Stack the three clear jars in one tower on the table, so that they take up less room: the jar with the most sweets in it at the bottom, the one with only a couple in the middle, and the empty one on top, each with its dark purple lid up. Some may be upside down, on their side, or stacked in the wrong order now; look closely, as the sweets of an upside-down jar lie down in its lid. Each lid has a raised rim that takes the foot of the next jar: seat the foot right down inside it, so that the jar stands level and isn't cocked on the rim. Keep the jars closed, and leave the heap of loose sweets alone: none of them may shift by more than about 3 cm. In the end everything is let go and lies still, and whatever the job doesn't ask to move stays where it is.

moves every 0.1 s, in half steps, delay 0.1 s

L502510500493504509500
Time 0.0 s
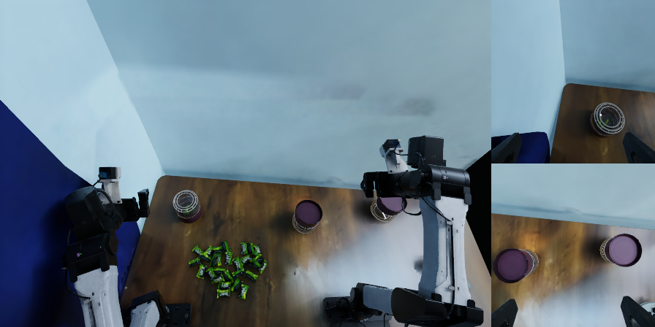C555 R596666347499588548600500502095 L419664341498553585600499503094

L504520500487508517500
L512528503480516528500
L519530506477522534500
L521530508475524536500
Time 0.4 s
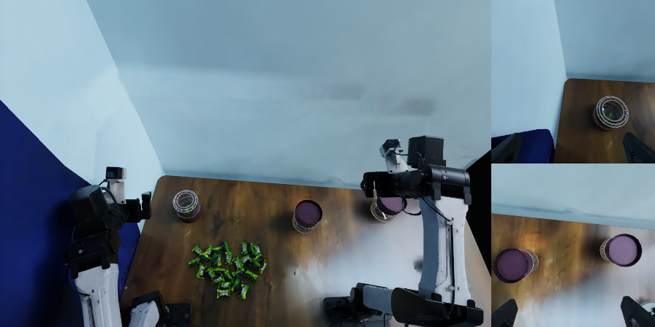C555 R596666347499588548600500502095 L420667341497557582600505500094

L519522506475524538500
L519522506475524540500
L518520504477526540500
L516522505475526540500
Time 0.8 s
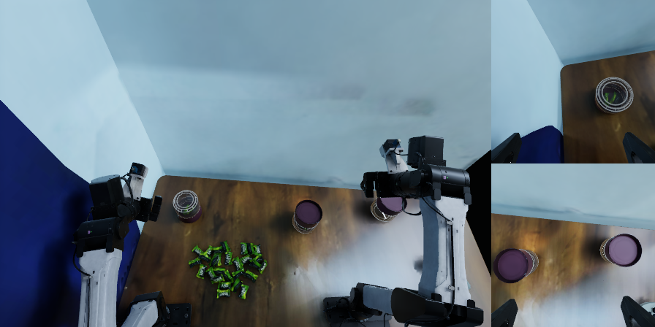C555 R596666347499588548600500502095 L426675343498570572596522481094

L514524505475524540500
L516522505475524540500
L516524505475524540500
L514522505475524540500
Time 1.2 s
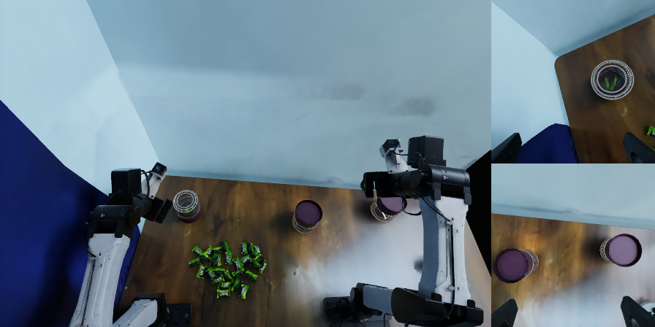C555 R596666347499588548600500502095 L430680345495579562586534463094

L514522505475524538500
L514522505475526538500
L514522505473526538500
L516524505473526538500
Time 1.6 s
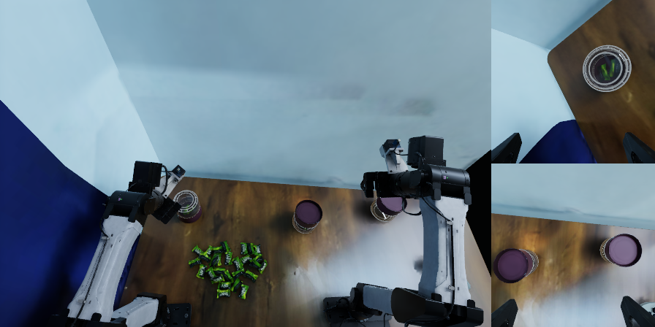C555 R596666347499588548600500502095 L435685347489585552573543446094

L516524505473526540500
L514524503473526540500
L514522503473526540500
L512522505473526538500
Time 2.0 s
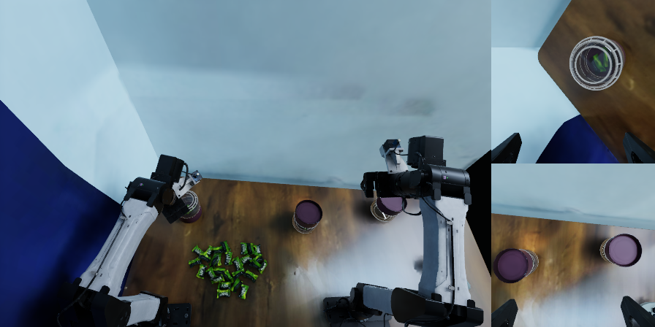C555 R596666347499588548600500502095 L439690348481588543557545432094

L514522505473526538500
L512524503473526538500
L514524503471526541500
L514522503471526541500
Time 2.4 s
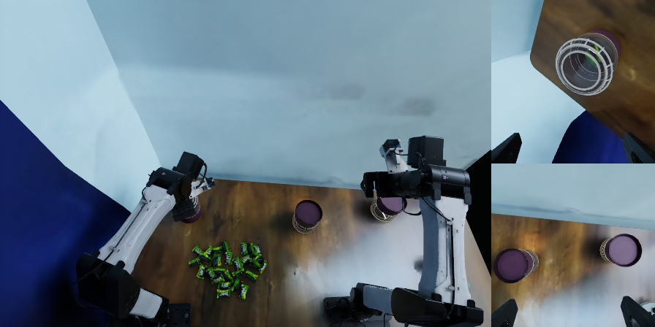C555 R596666347499588548600500502095 L443694351471589534538544419094

L514522503471526541500
L512522501471528541500
L510522499469528541500
L510520499468528543500
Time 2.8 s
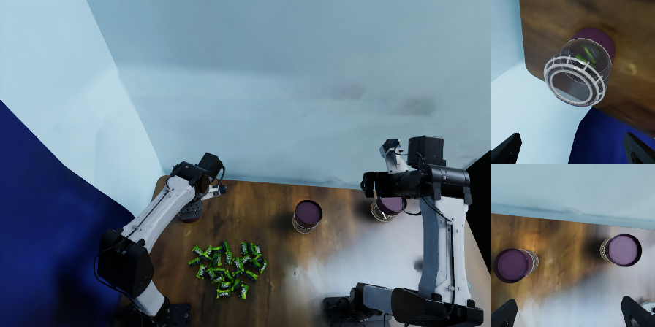C555 R596666347499588548600500502095 L449700353459587527516537408094

L510520501468528543500
L510520499468528545500
L508518497468528545500
L508516497468528543500
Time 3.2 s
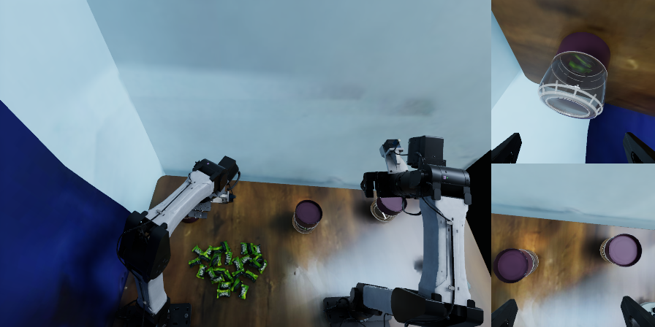C555 R596666347499588548600500502095 L453706356447582523497525403094

L504512496469526541500
L499506494473520534500
L495502492478516530500
L495500492482512524500
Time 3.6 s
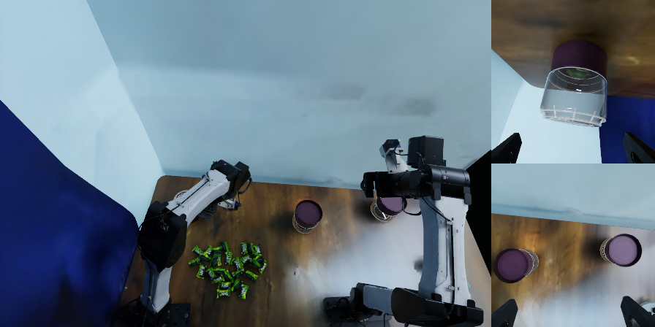C555 R596666347499588548600500502095 L457710357438576521483513402094

L495500492484510521500
L497502494484510519500
L499502494484510519500
L497502492484508519500
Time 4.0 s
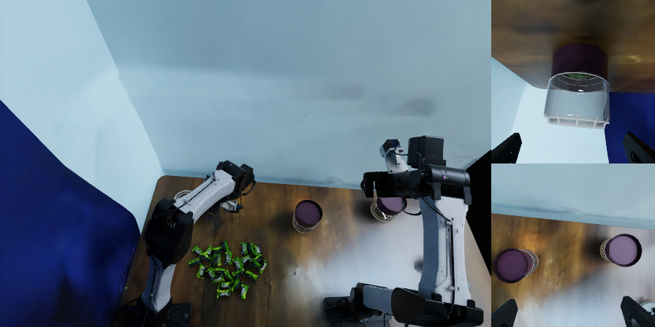C555 R596666347499588548600500502095 L458711358435573521478508403094

L493496491487506517500
L489494489487504515500
L487490487489504513500
L487490489489504513500
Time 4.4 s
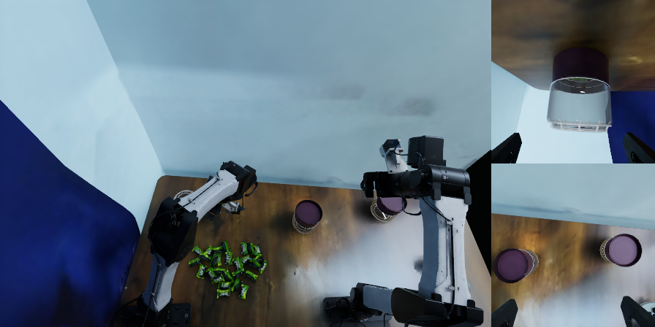C555 R596666347499588548600500502095 L459712358434572521476505403094

L487492489489504511500
L487492489491502511500
L489494489491502511500
L491496491493502509500
